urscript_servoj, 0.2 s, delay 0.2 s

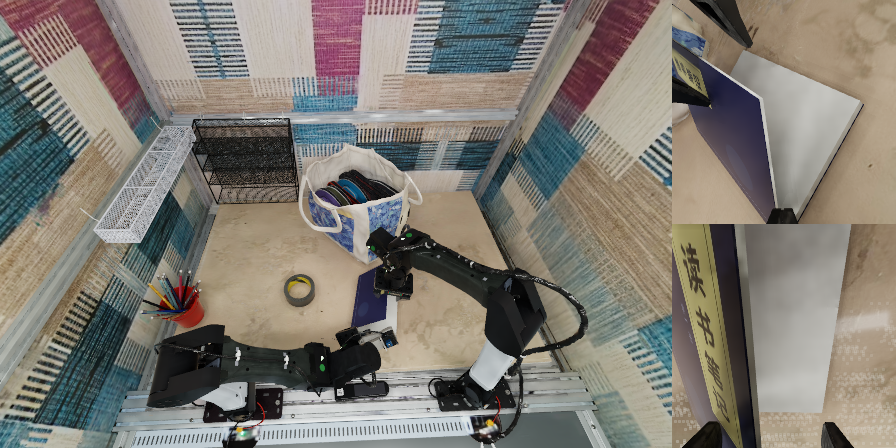R joints 37 100 81 -70 -5 50, 244 -98 96, -4 7 -100, -21 -98 -6, 54. L joints -84 82 37 0 -37 8, 142 -26 89, 67 -49 -56, -74 -41 -52, 1. Camera -133 66 869, 65 -2 -76, -4 -100 0
servoj([0.6532, 1.7529, 1.4129, -1.2255, -0.0889, 0.8698]) # right
rq_move(114) # right
servoj([-1.4580, 1.4276, 0.6452, -0.0016, -0.6423, 0.1409]) # left
rq_move(252) # left

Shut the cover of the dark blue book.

servoj([0.5609, 1.6642, 1.1519, -1.0276, -0.0785, 0.7612]) # right
rq_move(115) # right
servoj([-1.4099, 1.2982, 0.7305, -0.3521, -0.6778, -0.1563]) # left
rq_move(247) # left
